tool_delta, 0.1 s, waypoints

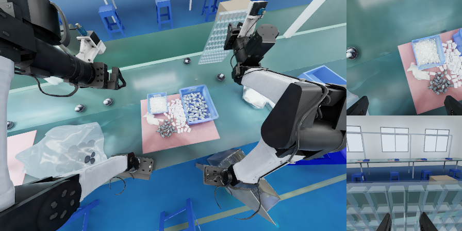R 253 246 518, -9 -16 98, 100 0 9, 36. L -236 264 242, 6 90 43, 99 -1 -11, 95. Camera 572, -4 92 39, 100 5 0

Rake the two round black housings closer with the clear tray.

R504473528501509501464 L500500500
